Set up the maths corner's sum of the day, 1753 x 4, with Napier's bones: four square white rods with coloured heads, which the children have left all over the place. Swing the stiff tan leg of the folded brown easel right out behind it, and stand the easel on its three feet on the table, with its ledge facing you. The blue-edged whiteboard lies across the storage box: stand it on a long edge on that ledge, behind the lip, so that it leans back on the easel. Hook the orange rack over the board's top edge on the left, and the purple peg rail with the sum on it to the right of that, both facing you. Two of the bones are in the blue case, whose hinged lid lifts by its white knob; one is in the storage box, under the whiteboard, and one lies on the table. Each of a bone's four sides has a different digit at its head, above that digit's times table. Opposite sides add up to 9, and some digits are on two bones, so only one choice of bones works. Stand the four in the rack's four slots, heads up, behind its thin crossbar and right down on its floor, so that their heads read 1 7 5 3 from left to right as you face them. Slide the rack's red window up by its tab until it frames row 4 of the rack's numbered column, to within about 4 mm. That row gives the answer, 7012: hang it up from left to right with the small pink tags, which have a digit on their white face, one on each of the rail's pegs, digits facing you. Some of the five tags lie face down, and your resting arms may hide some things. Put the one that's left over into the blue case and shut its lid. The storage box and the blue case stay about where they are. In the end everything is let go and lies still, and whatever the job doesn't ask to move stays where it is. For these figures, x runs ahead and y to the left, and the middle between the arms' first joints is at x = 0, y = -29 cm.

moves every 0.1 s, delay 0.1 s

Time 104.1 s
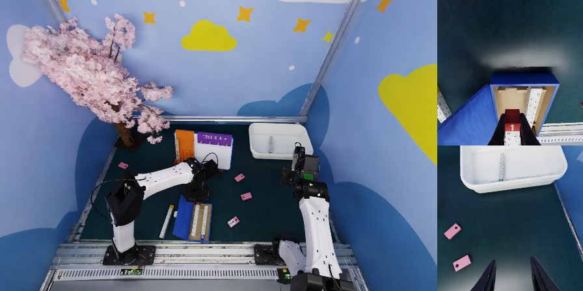C551 R577672352513575565598501479036 L479708335499599486600500491016

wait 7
L508501501501500497490
L515500503501500493490
L522500505502500490490
L526499506502500489490
L528498506503501488490
L529498507503501488490
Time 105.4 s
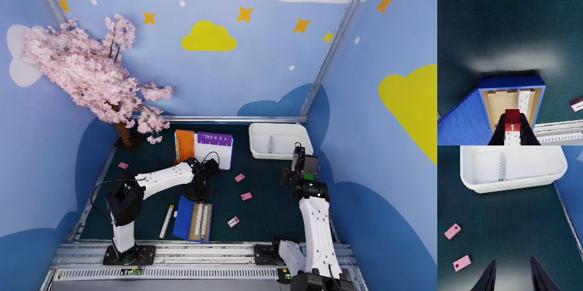C551 R577672352513575565598501479036 L484707336506599488599493491016

L529498507503501488490
L529497507503501487490
L528497508503501487490
L528497508504501487490
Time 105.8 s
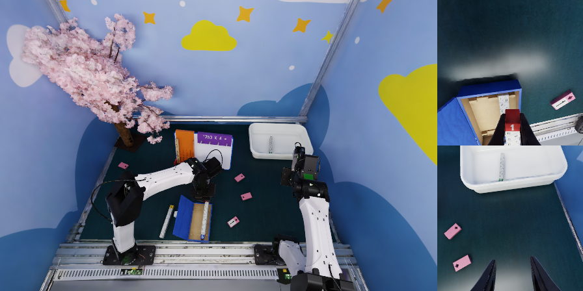C551 R577672352513575565598501479036 L490706337516598490598483489016

L527495508504501488490
L527494508505502488490
L526492509505502488490
L526490510506502487490
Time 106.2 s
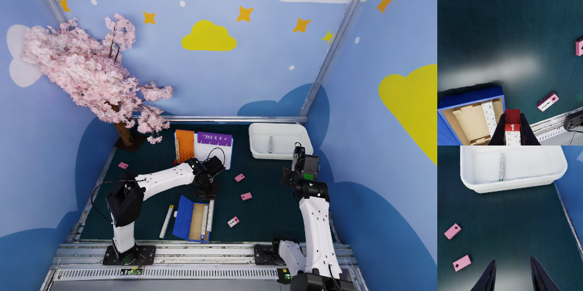C551 R577672352513575565598501479036 L496705339525597493596474487016

L527487512507502486490
L527485513508503486490
L527481515510503485490
L528477517512504484490
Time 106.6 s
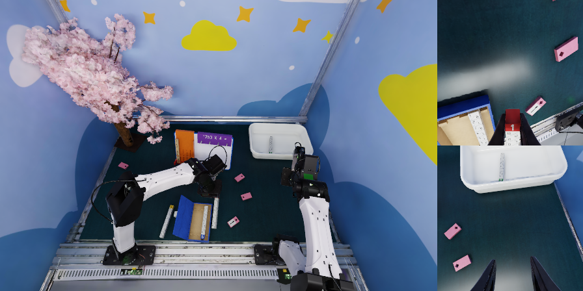C551 R577672352513575565598501479036 L501704342534594497593466485016

L528469522515504483490
L527462526518505482490
L522455531522504482490
L519451536525504482490
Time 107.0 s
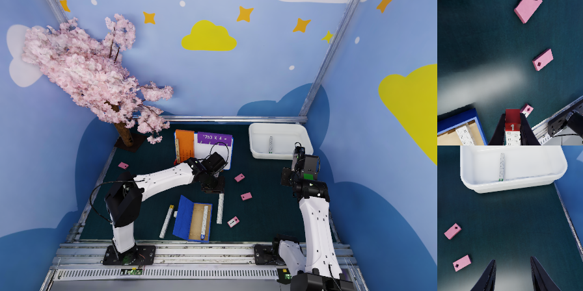C551 R577672352513575565598501479036 L507699346544590505588458478016

L511451540526502485490
L504455541526500488490
R491502506500496497500 L498460539525498491490
R483503511499492494500 L495461537525498493490
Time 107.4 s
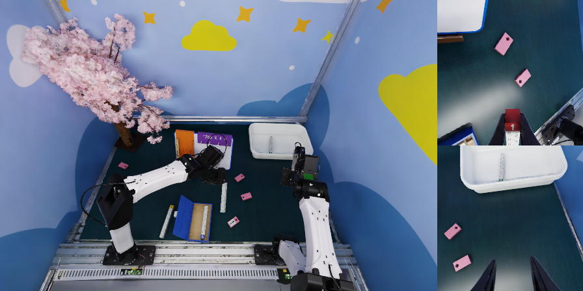C551 R577672352513575565598501479036 L510688355554581520582453468016

R462507518499485490500 L490462537525497495490
R448511523499480486500 L486462538525496496490
R435515522502478484500 L477459543528493498490
R432518518505478482500 L470455547530491500490
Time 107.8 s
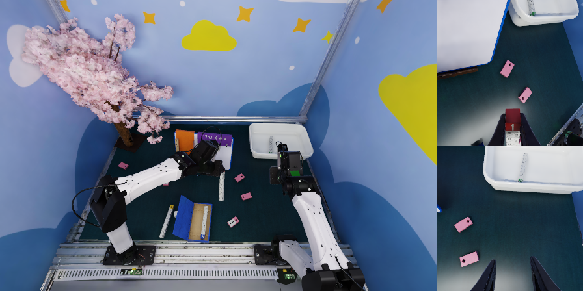C551 R562674357507575565600492499036 L506680365556575537582458462016

R431521515508479482500 L457450552533488503490
R431521515510480481500 L448446555535485506490
R430516517514481481500 L443450551533484508490
R428512519518480480500 L443454547530484509490
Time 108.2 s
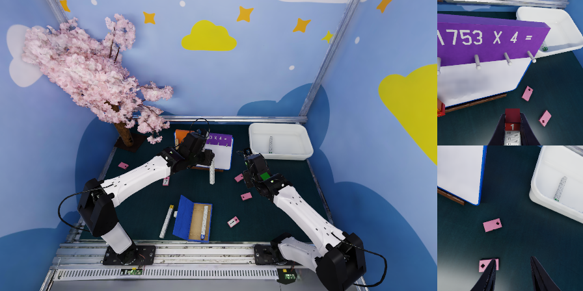C551 R536681360499572569593475528036 L493669378546565561588472463016

R427507521521481479500 L450462538525486508490
R426503523523482479500 L455467532522487507490
R425499524525485478500 L456471529520487507490
R422491527527486479500 L454471528519487507490
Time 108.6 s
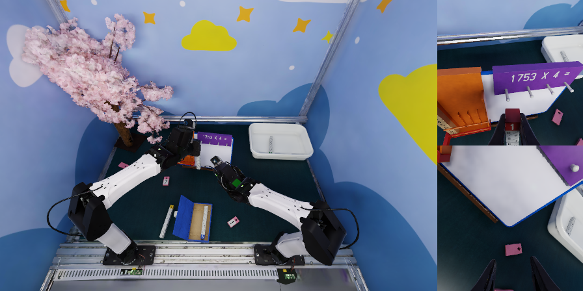C551 R511688364495562578575451544036 L477662389531555577595487471016

R419487526529489479500 L451473530518487507490
R420489523529491478500 L450475530518488506490
R430495514526494479500 L460480526515491504490
R441499508523497481500 L471484522513494502490
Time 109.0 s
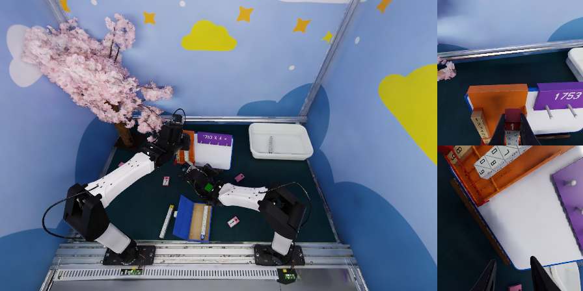C551 R484689371493544590554426540036 L463660398516549586598498482016

R461497503518500486500 L486484515511497500490
R474496501514501490500 L494485510509499499490
R489495500510502494500 L498487507508499499490
R495496500507502496500 L498489506507499499490
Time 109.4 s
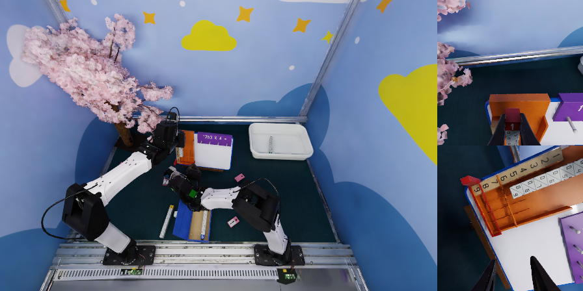C551 R470691373495530595541414530036 L458658401513546588599501485016

R498499499504502497500 L498489506507499499490
R498501498502501498500 L498489505507499499490
R498503498 L498490505506499499490
R498504497 L498490504505499499490
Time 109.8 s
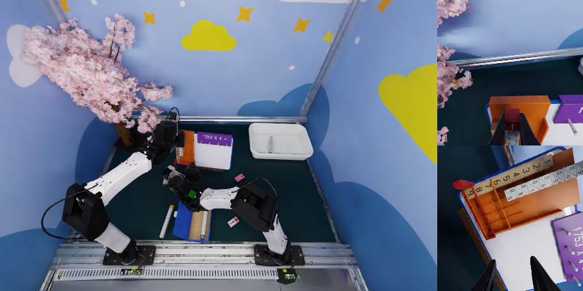C551 R470689373496527596541412526036 L458658402513544589599502485016

R498504497 L499491502504499499490
R498503498 L500494501
L500497500
L500498499
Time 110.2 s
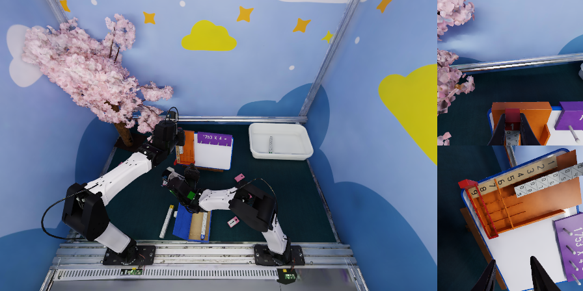C551 R470690372497526596539411526036 L457656403512540591599502486016

hold
hold
hold
hold
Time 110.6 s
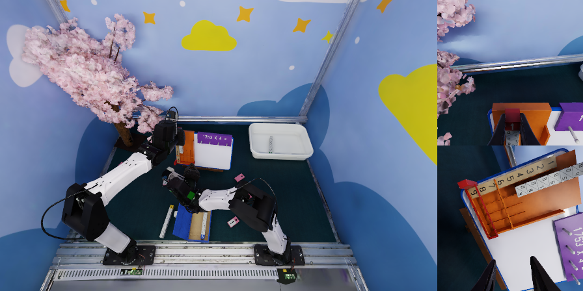C551 R469690372497526596539411525036 L457655403512540591599501486015

hold
L501502499
L501502499
L500502499
hold
L497504503
L495507506500501499490
L496507506
L498505505
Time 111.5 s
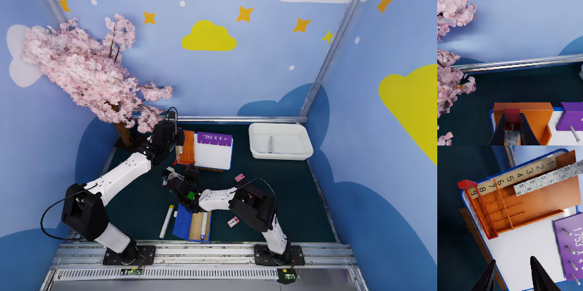C551 R469690372497526596539411525036 L456656403512540591599501487015

L502500504
L503500504
L502500503
L502500503
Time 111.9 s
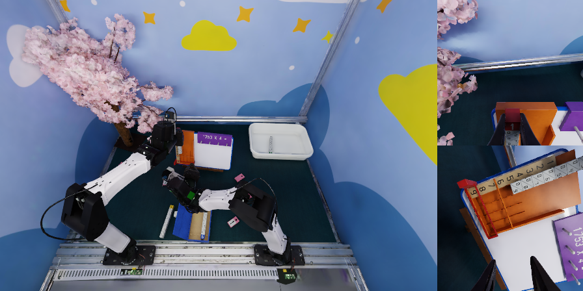C551 R469690372497526596539411525036 L456657403512540591599501486015

L502501503
L501502503
L501503502
L501504502
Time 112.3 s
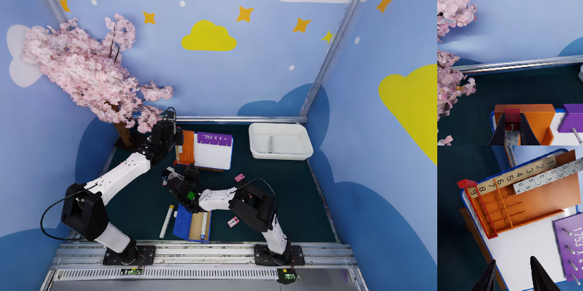C551 R469690372497526596539411525036 L456656404513539591599500485016

L501504501
L501504501
L500504501
L500503501
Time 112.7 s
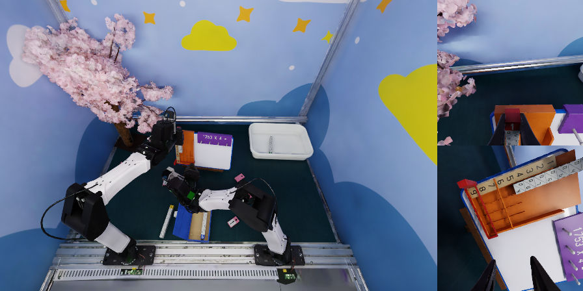C551 R469690372497526596539411525036 L456656404513539591599500485016

hold
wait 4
L498501500501500500490
hold
hold
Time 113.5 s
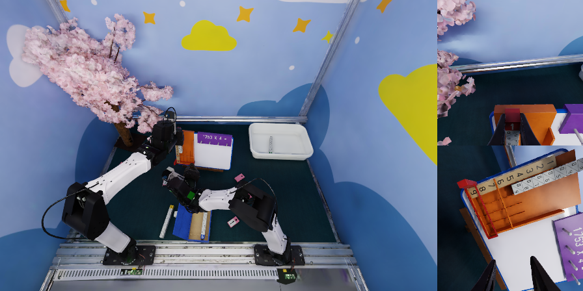C551 R469690372497526596539411525036 L456657404513539591599501485015

hold
L500497500
L500497500
L500498500
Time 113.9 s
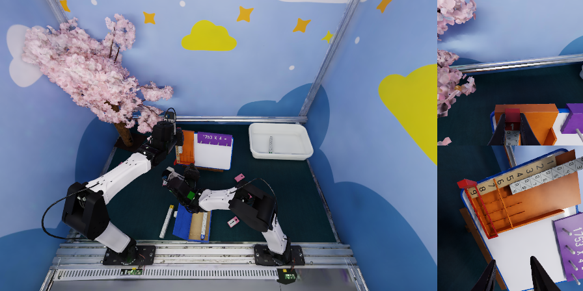C551 R469690372497526596539412525036 L456658404513539591599501485015

hold
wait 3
L500501501
L500502503
L500504504
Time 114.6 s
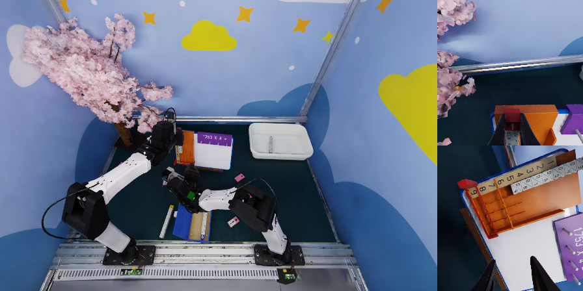C551 R469690372497526596539412525036 L456657404513539591599501485015

L500506506
L501507505
L501507504
L501506503
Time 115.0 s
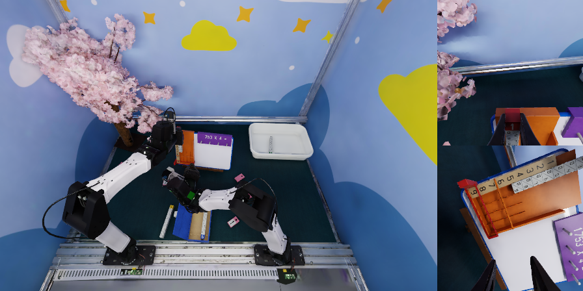C551 R469690372497526596539412525036 L455657405514538592599500485015

L501505502
L501505502
L501505502
L501505502
L501504502
L501502501
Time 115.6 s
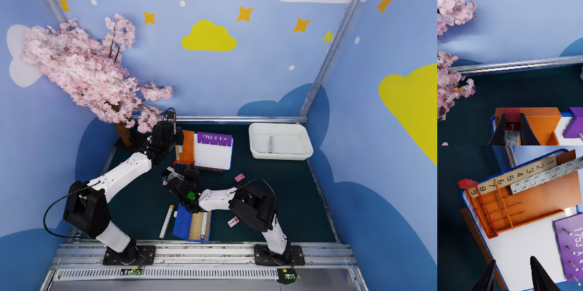C551 R469690372497526596539412525036 L456658406514538591599500485015

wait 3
L500506499499500501490
L500511498
L500516497
L499520496498500501490
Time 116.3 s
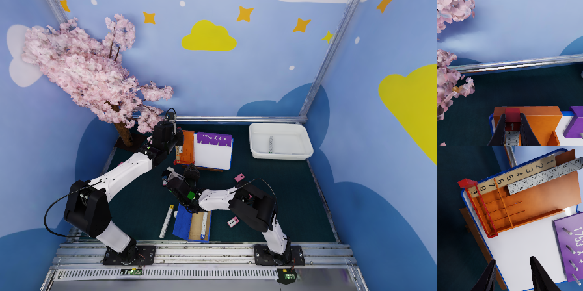C551 R469690372497526596539412525036 L456660406513539591599501485016

L500520495498500500490
L500517494498500500490
L500515493
L500514493
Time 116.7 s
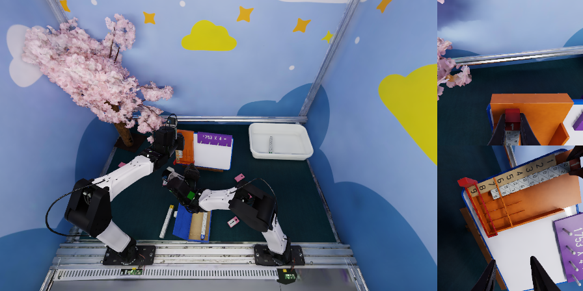C551 R469690372497526596539412525036 L455667405513542590599501485016

L499508495
L500502497
L500498497
L500498497
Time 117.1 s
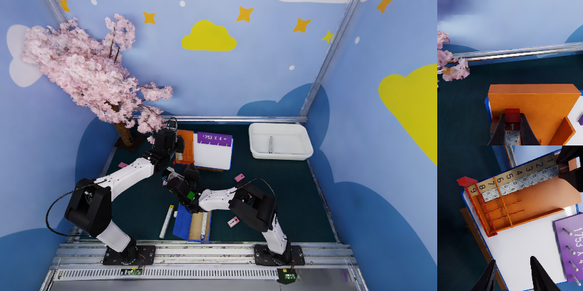C551 R469690372497526596539412525036 L455671404513542590599501485016

L500499497
L500498497
L500498497
L500499497
L499498497
L500498498
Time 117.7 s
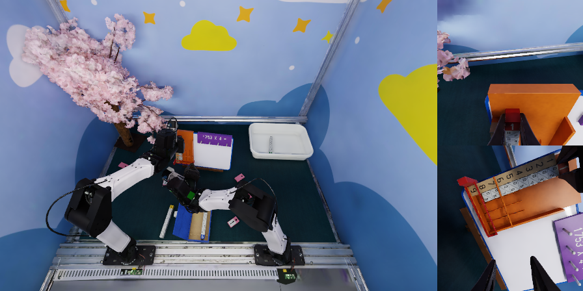C551 R469690372497526596539412525036 L455671404513542590599501485015

L500499498
L500499498
L500499498
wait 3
L499499499499500500521
L500499500499500500521
L500499500499500500516
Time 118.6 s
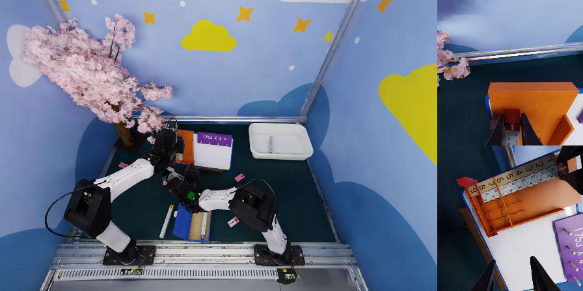C551 R469690372497526596539412525036 L455671403513542590599501485027

hold
hold
L500498501
L499495493
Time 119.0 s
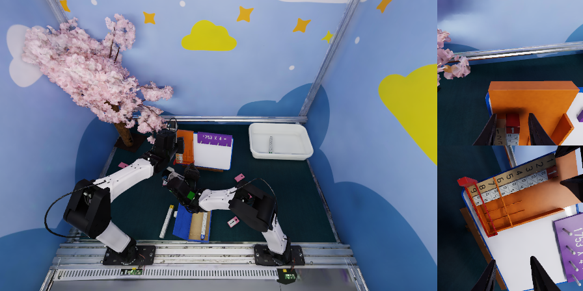C551 R469690372497526596539412525036 L455671403513543590599501485035

L498491485
L497488478
L495488473
L485497474497498501500
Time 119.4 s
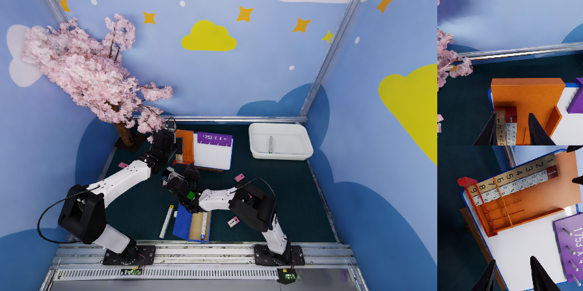C551 R469690372497526596539412525036 L454666398514542590599501484035

L475505476494497501500
R505500499498502503500 L459511471490495502500
R509500498496504506500 L447515464486494503500
R518499494492508512500 L439516457484494503500
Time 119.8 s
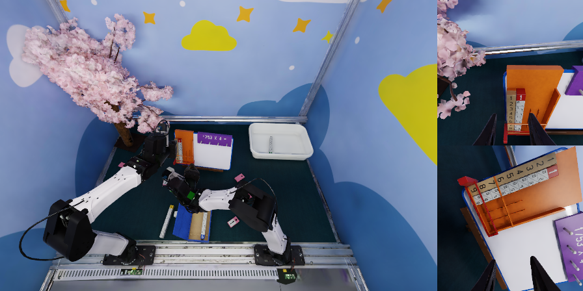C551 R470691372497527596540412526036 L446664390511546588599500488035

R525495490489511518500 L439517453483495502500
R531491483487515524500 L440523450482495502500
R535490478486518527500 L442527449480495503500
R535498471484520528500 L443530449480494502500
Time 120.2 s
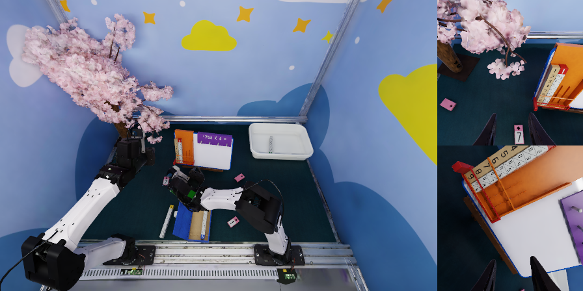C551 R476691369502537593556423530036 L424663376501555583600499500035

R534507464483521527500 L444529449480493501500
R529514456482521527493 L451529451481492500500
R524517449482521527493 L459526455483492499500
R518518444482521527494 L474523465486495499500
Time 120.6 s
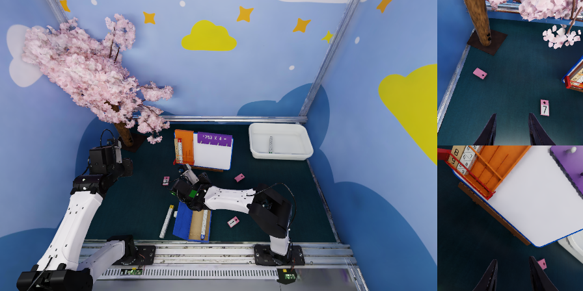C551 R484692359507552585580446527031 L403666362489567573599501514035

R517519442481523527500 L483520473488497498500
R514521438481524526500 L494516485492500499500
R512523435481525524500 L499512493494502499500
R511524434481525522500 L501509498497502500500
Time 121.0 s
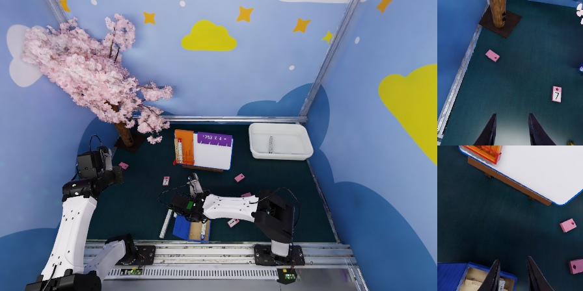C551 R484698341505568573595475518027 L397670354485574566598501521035

R511525435481525520500 L500507500498502500500
R512522447484522515500 L500506501
R514520458487518510500 L500506501
R515513475491513504500 L500506501
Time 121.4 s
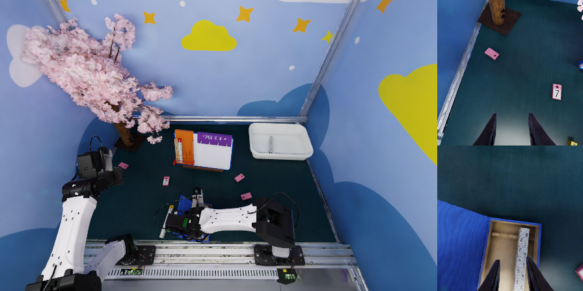C551 R482705323500581559600499501027 L397670353486575565598501520035

R515509487495508500500 L499505501
R515505494498505497500 L499502502
R514503497499502496500 L499501502
R515503497500501495500 L500500502
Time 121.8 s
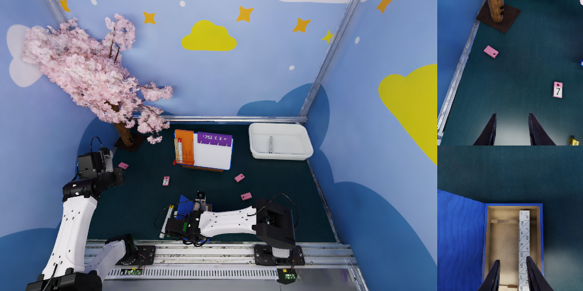C551 R482707319500584554599506491027 L397672353487576564598501519035

R514503497500500494500 L500499502
R512502498500499495500 L500499502
R508500499500499497500
R505499500
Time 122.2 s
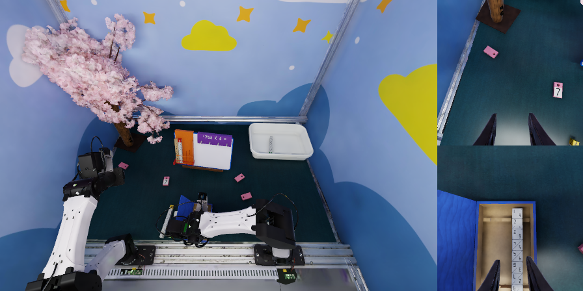C551 R485708318503584554600502491027 L397672353487575564598501519035

R502498500
R500497501
hold
hold
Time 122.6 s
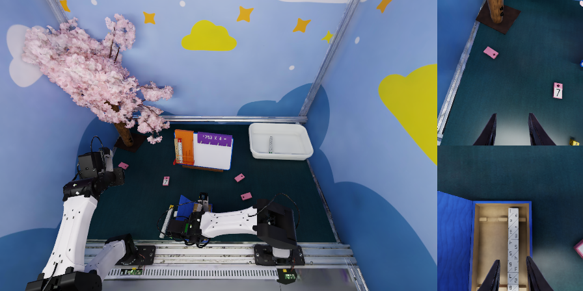C551 R486708318504584554600502491027 L397672353487575565598501519035

hold
hold
R500505505
R500511509
R500514511
